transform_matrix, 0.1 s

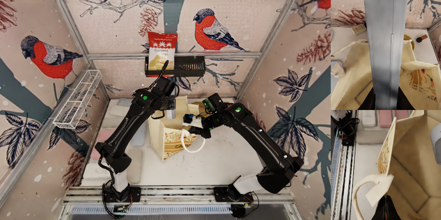R 218 -59 300, 4 64 -77, 100 -3 2, 4. L 357 44 364, 64 -27 -72, -14 -96 23, 27. Camera -124 58 887, 64 1 -77, 0 -100 -1
right matrix: 0.006 0.999 0.037 0.218 0.770 -0.028 0.637 -0.059 0.638 0.025 -0.770 0.300; gripper: 0.004
left matrix: 0.760 -0.139 0.635 0.357 0.048 -0.962 -0.268 0.044 0.649 0.234 -0.724 0.364; gripper: 0.027

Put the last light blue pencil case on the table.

right matrix: 0.007 0.999 0.037 0.218 0.771 -0.029 0.636 -0.059 0.637 0.024 -0.771 0.300; gripper: 0.000
left matrix: 0.622 -0.081 0.779 0.385 0.232 -0.931 -0.282 0.083 0.748 0.356 -0.560 0.428; gripper: 0.021
